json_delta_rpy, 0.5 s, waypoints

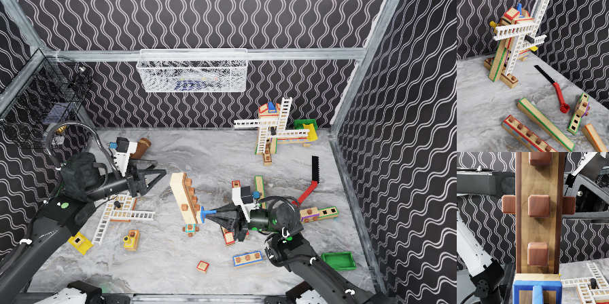R 174 -54 306, 3 99 16, 99 -1 -15, 5. L 302 101 323, 53 -82 -21, -73 -57 37, 59. Camera -101 -108 914, 62 1 -79, 1 -100 -1

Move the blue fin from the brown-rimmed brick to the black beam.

{"right": {"position": {"x": 0.2, "y": 0.1, "z": -0.9}, "rotation": {"roll": -0.2, "pitch": 0.3, "yaw": 0.0}, "grip": 0.00}, "left": {"position": {"x": -104.5, "y": -44.6, "z": -19.0}, "rotation": {"roll": -8.0, "pitch": -18.4, "yaw": -27.1}, "grip": 0.61}}
